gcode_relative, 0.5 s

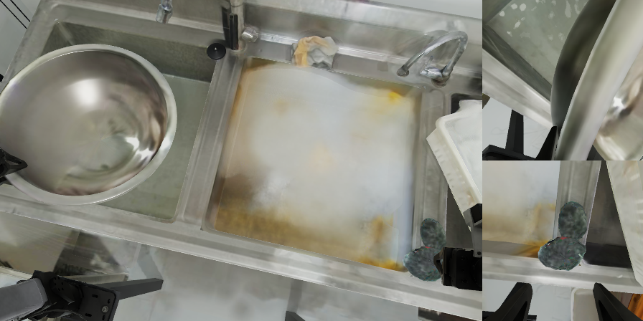R 254 -461 212, 22 0 -98, 13 -99 3, 67. L 243 448 223, 32 -19 -93, 73 -58 36, 19. Camera 147 -53 896, 30 7 -95, 22 -98 0

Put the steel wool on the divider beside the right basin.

T1 G91 G1 X0.0 Y0.0 Z0.0 A0.0 B0.0 C0.0 S68.0
T2 G91 G1 X42.4 Y19.5 Z-49.9 A2.8 B-2.9 C2.4 S0.0
